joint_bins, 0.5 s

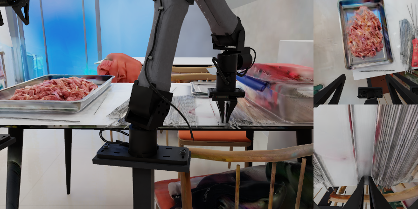R joints -36 107 69 -50 2 -42, 264 -424 13, -1 -2 -100, 10 -99 2, 11. L joints 12 77 100 -85 7 11, 278 268 305, 47 -2 -88, -2 -100 1, 92. Camera -524 -353 262, 95 17 -26, 18 -98 0

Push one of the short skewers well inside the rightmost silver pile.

128 127 133 120 127 129 63 128 128 128 128 128 128 255
